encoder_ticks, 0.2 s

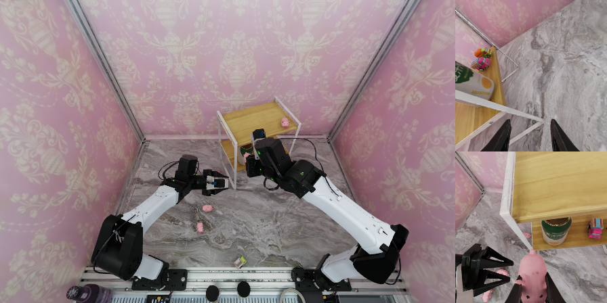R joints 46 87 95 -46 15 23, 329 -34 335, 72 35 -60, 32 -93 -16, 23. L joints -20 86 55 -9 48 67, 318 59 192, 23 -87 -43, -85 3 -53, 43. Camera -101 42 906, 63 1 -77, 0 -100 -1
2573,3032,3129,1520,2224,2315,23,1824,3022,2672,1946,2595,2813,43

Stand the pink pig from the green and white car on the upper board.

2579,3148,3333,1443,2459,2347,0,1797,3038,2738,1731,2435,2788,44
